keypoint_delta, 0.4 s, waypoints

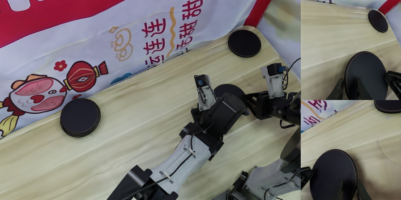R 285 775 345, -53 64 56, 85 42 32, 21. L 184 769 328, 24 64 73, 90 -43 9, 22. Camera 817, 0 92 40, 100 0 0

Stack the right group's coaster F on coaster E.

R484497498493493495483493494 L497478491519496490521500496
